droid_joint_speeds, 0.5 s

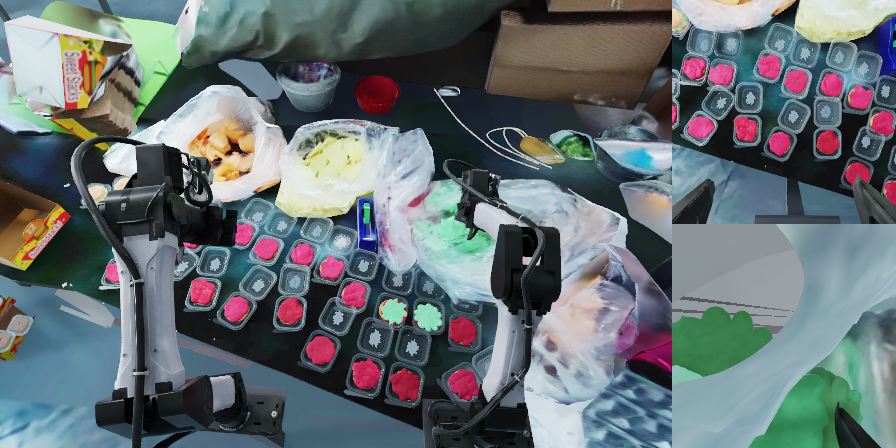R joints 0 130 91 -20 26 20, 536 -330 71, 47 -43 -77, -49 -85 17, 68. L joints 12 76 98 -85 6 11, 268 301 362, 47 -1 -88, -1 -100 0, 92. Camera -109 37 975, 55 4 -83, 7 -100 0

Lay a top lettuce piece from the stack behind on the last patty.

[0.00, 0.00, 0.00, 0.00, 0.02, -0.01, 0.37, 0.00, 0.00, 0.00, 0.00, 0.00, 0.00, 0.00]
